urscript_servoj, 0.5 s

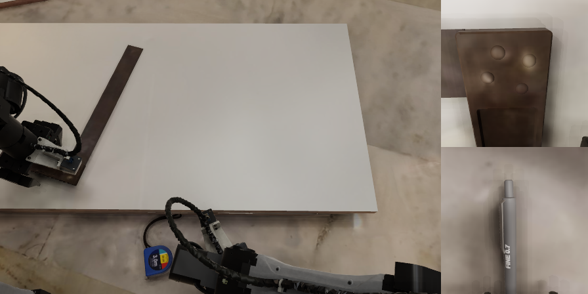R joints 75 92 53 -44 9 53, 101 -43 30, 19 7 -98, 36 -93 0, 39. L joints 5 101 80 -70 0 114, 315 336 98, -2 -1 -100, -94 34 2, 93. Camera 53 -41 792, 38 0 -92, -3 -100 -1
servoj([1.3044, 1.6041, 0.9173, -0.7646, 0.1618, 0.9262]) # right
rq_move(148) # right
servoj([0.0815, 1.7626, 1.3991, -1.2287, 0.0028, 1.9983]) # left
rq_move(0) # left

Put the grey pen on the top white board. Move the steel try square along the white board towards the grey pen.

servoj([1.3020, 1.6370, 0.8727, -0.6656, 0.1613, 0.9149]) # right
rq_move(150) # right
servoj([0.0824, 1.7649, 1.3371, -1.1357, -0.0044, 1.9901]) # left
